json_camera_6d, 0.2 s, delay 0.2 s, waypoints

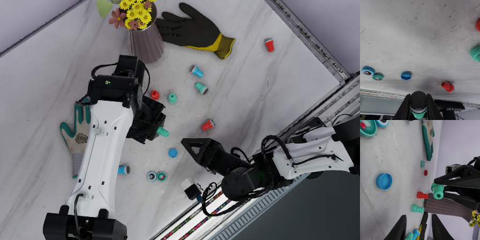R 23 65 700, -81 -40 44, -29 -37 -88, 36. L -59 24 695, 31 31 90, 48 -87 13, 24. Camera 773, 0 -18 -98
{"right": {"position": [0.023, 0.065, 0.700], "rotation": [-0.511, 0.840, -0.183, -0.294, -0.371, -0.881], "gripper": 0.036}, "left": {"position": [-0.059, 0.024, 0.695], "rotation": [-0.820, -0.392, 0.417, 0.482, -0.866, 0.133], "gripper": 0.024}}

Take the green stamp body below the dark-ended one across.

{"right": {"position": [-0.013, 0.053, 0.678], "rotation": [-0.481, 0.870, -0.109, -0.227, -0.243, -0.943], "gripper": 0.037}, "left": {"position": [-0.059, 0.025, 0.693], "rotation": [-0.820, -0.394, 0.415, 0.483, -0.865, 0.134], "gripper": 0.013}}
